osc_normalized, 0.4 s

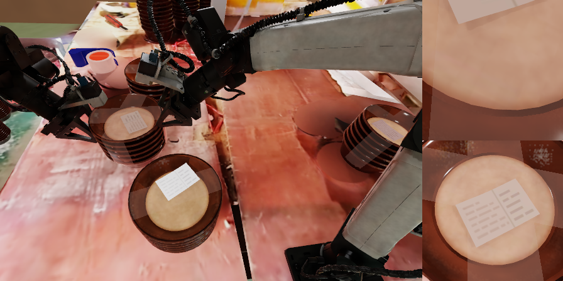R 322 34 155, 6 75 -66, 100 -4 5, 60. L 331 205 86, -14 -62 -77, -99 1 17, 33. Camera -15 -14 465, 62 -14 -78, -13 -99 7

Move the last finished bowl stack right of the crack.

[-0.048, -0.324, -0.001, -0.027, 0.004, -0.054, -0.29, 0.002, -0.331, 0.001, -0.030, -0.009, -0.084, 0.32]
